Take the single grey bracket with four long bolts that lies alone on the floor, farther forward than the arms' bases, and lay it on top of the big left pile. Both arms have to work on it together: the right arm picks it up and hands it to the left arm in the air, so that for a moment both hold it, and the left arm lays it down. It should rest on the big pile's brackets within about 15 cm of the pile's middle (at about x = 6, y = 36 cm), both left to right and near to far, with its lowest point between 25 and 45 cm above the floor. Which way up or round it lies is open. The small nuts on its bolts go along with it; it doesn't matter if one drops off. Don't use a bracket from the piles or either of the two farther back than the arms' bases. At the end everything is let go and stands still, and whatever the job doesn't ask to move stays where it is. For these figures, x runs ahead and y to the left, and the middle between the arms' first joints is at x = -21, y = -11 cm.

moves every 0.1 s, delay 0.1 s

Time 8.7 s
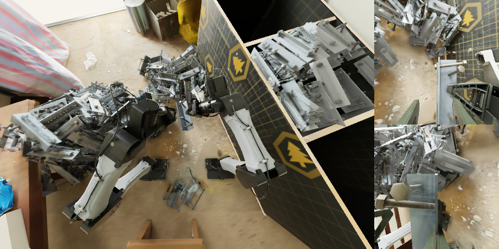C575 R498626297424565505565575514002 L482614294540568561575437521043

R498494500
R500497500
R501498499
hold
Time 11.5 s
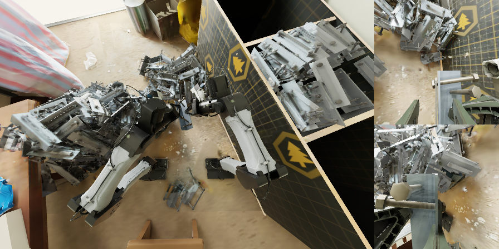C575 R498624297422563506563576515002 L487621302542563565572433518043

L506511507
L506512506
L505510504
L504509502
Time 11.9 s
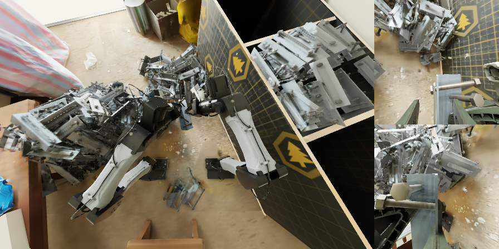C575 R498624297422563506563576515002 L489622304542563565572433518043

L503508501
L503508501
L503508501
L503508501
L503506501
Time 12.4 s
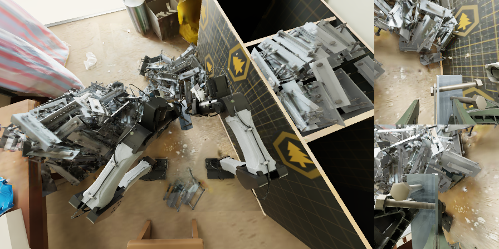C575 R498624297422563506563576515002 L489623304542564564573434518043

L502504500
hold
hold
hold
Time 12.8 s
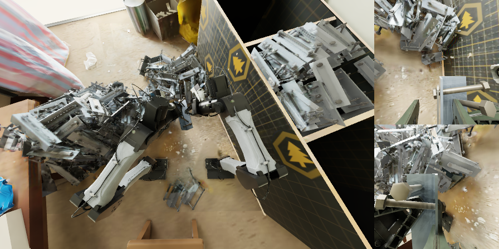C575 R498624297422563506563576515002 L489624304542565564573434519043

hold
L500500500500500500460
L500500500500500500460
L500500500500500500482
L500499500500500500492
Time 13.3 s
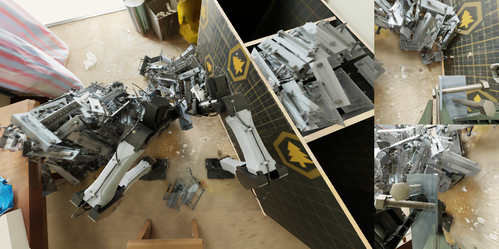C575 R498624297423563506563576515002 L489624304542565563573435518010

L500499500500500500492
L500499500500500499492
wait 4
R500500500500499500521
R500500500500499500521
R500501500500500500513 L500498500
R502503502 L499494501
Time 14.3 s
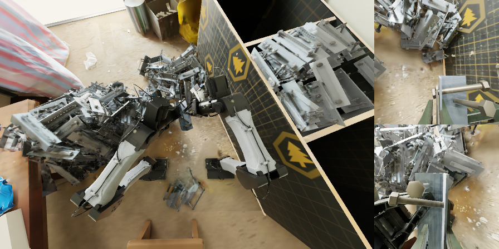C575 R497623297421561504561578515021 L489626304542566562574435519010

R502503503 L499493501
R502503502 L499494501
R513494501 L500494501
R525485500 L500494500
R533474502 L500494501
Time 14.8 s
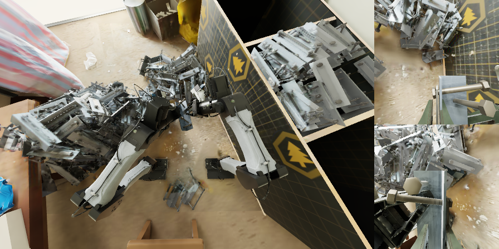C575 R499623295422563503563577512021 L490626304543566562574435519010

R533468505506498500500 L500494501
R524477505506497501500 L491486500503499502492
R515488508505496501500 L482477498504498505492
R507497507502496501500 L463459496508496510492
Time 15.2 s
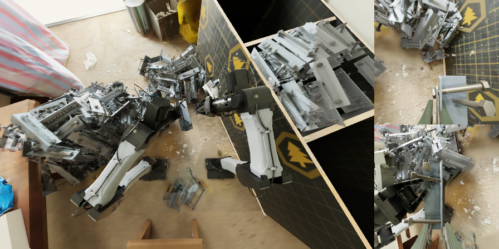C575 R511613294423563507563576513021 L488626303541568560575437520010

R502500507501497501500 L447443497512494513492
R500502506 L436436496514492515492
R500502506 L431436494515492516492
R500502506 L429443492513491518492
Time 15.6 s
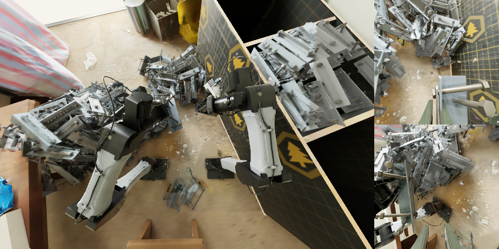C575 R511612295422563506563576515021 L470609301528568568580444522010

R500502506 L428450491511490519492
R500503504 L428455490509490519492
R500502502 L428458489507490518492
L429464490505491517492
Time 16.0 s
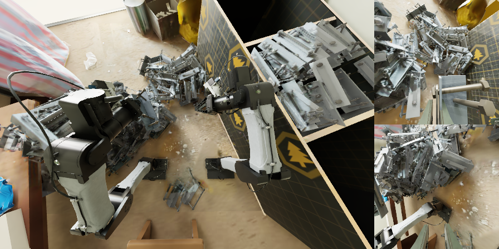C575 R511613296422562505562577515021 L444593296504563578583455532010

L432470492503493516492
L433476492501494514492
L434478492500495513492
L434482492500496511492
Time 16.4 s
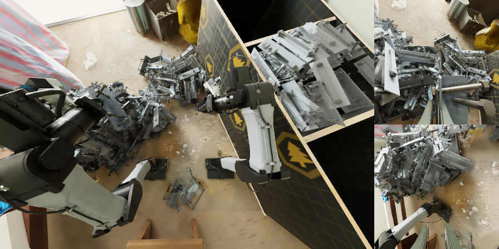C575 R511613296422562505562577515021 L418583292481560578581464547010

L433486493499497510492
L432493494498498507492
L431498495498498505492
L430509497497499502492
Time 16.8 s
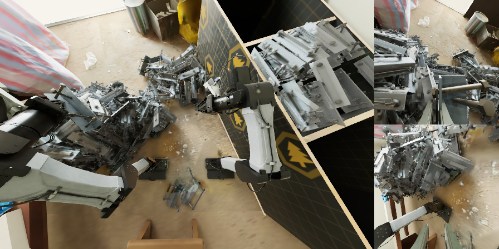C575 R511613296422562505562577515021 L392579288466558574576471558010

L431518497497499499492
L447522499497501497492
L461522500497503496492
L482510502499504499492
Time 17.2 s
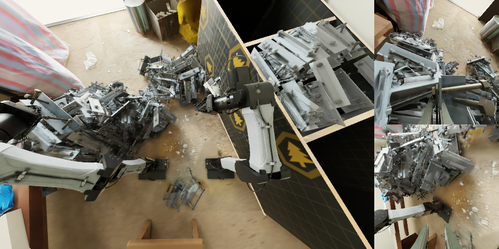C575 R511613296422562505562577515021 L370586287465563569572471563010

L495502502501504500492
L503498502501504501492
L503498501501503500492
L502498501501503500492
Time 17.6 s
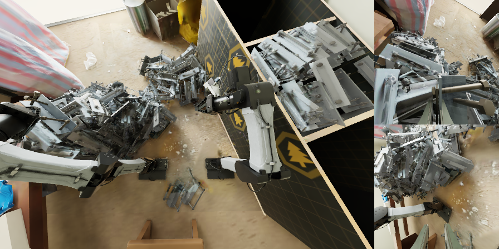C575 R511613296422562505562577515021 L369587287465563570573471562010

L502499501
L500502501
L498504501
L498504500
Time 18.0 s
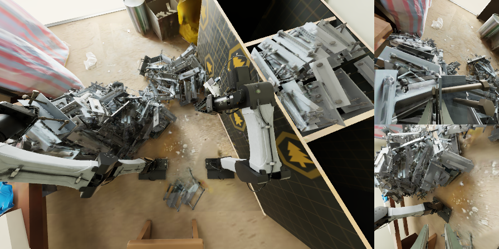C575 R511613296422562505562577515021 L370586287467562571574471560010

L499502500
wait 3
L499504502499499499492
L496510504497499498492
L494515505496499496492
L492520506494498495492
L492519505494498495492
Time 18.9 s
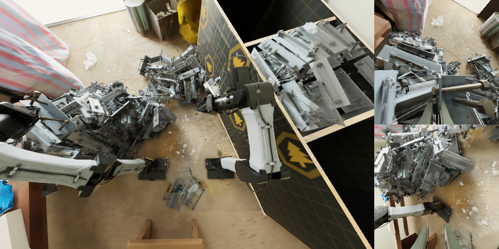C575 R511613296422562505562577515021 L368588287468563570574470561010

L493521506494498494492
L495519506494498495492
L496517506495498496492
L497515505495499496492
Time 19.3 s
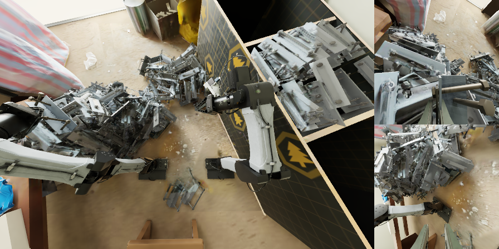C575 R511613296422562505562577515021 L367591288469567568572470562010

L496517504495498495492
L497516504495499495492
L497515504495499496492
L498516505495499496492
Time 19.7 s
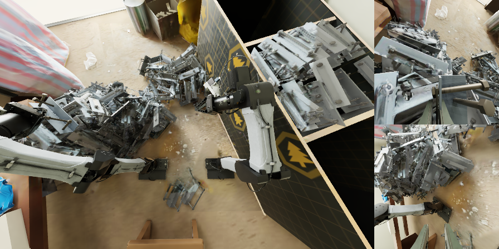C575 R511613296422562505562577515021 L366595289472570566571469563010

L498512504496499497492
L500510504496499498492
L499509503497499498492
L499509503497499497492
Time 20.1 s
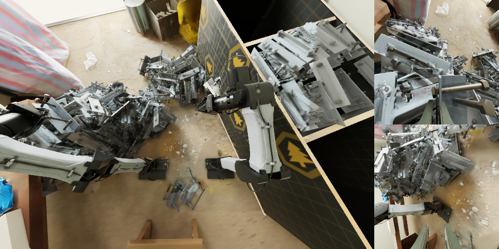C575 R511613296422562505562577515021 L366595289472571565571470564010

L499509503497499497492
L499509503497499498492
L499505503
L500503502
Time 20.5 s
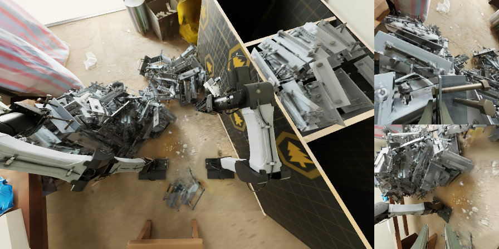C575 R511613296422562505562577515021 L366597289473573563570470565010

L499502501
hold
hold
hold
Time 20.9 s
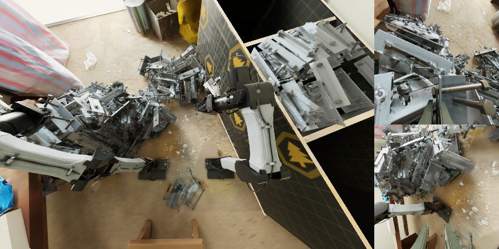C575 R511613296422562505562577515021 L365598290473573562569470565010

hold
hold
L501500500500500500517
L501500500500500500517
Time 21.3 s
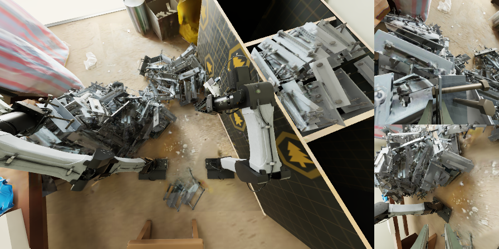C575 R511613296422562505562577515021 L365598290473573563570470565012

L501500499500500499513
L502501498
L502500499
L502500499
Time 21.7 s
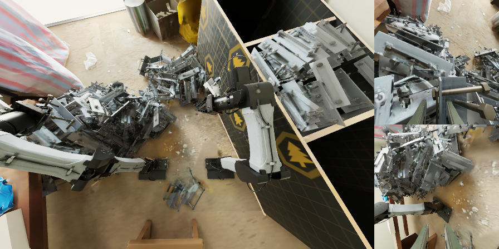C575 R511613296422562505562577515021 L365598290473573563569470565025

L502494496502499502500
L502488492504499504500
L504480486508497507500
L507472482510496510500
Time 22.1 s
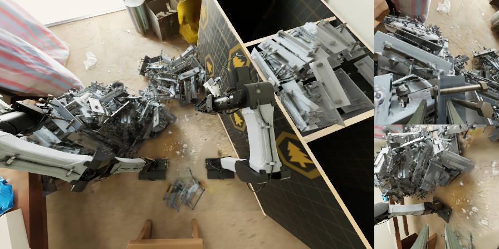C575 R511613296422562505562577515021 L365597290472571564570470565025

L509469477511495510500
L509470476511495509500
L507473477510495507500
L506476478509495506500
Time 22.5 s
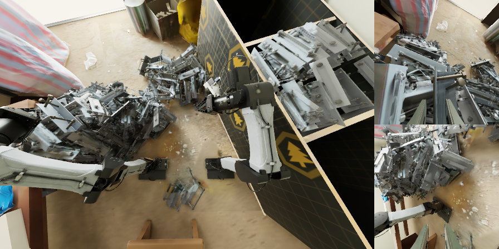C575 R511613296422562505562577515021 L369585282459558571571471565025

L503485486507497504500
L502494492504498502500
L500500497
L497502497
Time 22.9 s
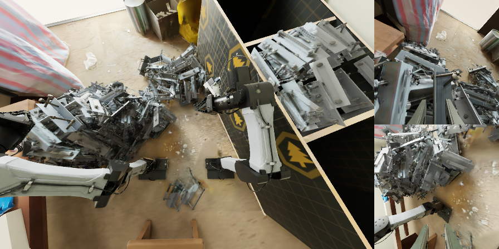C575 R511613296422562505562577515021 L370581280456552573571470564025

L497501497
L497500497
L498500497
L499499497
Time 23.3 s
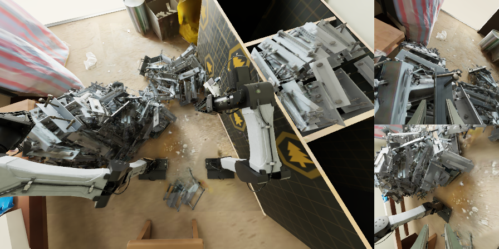C575 R511613296422562505562577515021 L369581279455552573570470565025

L499500498
hold
hold
hold
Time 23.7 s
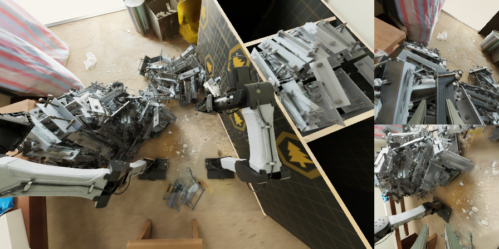C575 R511613296422562505562577515021 L369581279455552572570470565025

hold
hold
hold
hold
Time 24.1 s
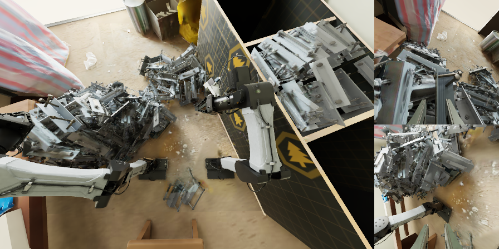C575 R511613296422562505562577515021 L369581279455552572570470565025

hold
hold
hold
hold
